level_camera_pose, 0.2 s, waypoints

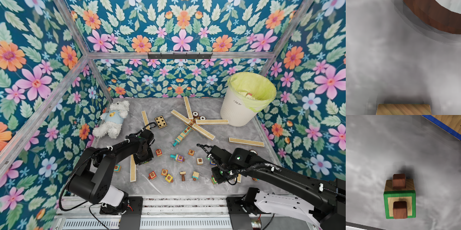R 235 702 160, 0 100 1, 96 0 29, 36. L -163 786 268, 0 100 0, 92 0 40, 31. Camera 799, 0 78 62, 100 0 0
R559675290500600501596500529036 L459696317500600500592500540031

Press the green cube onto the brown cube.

R559676289501600498595500530035 L459696317500600500592500540000
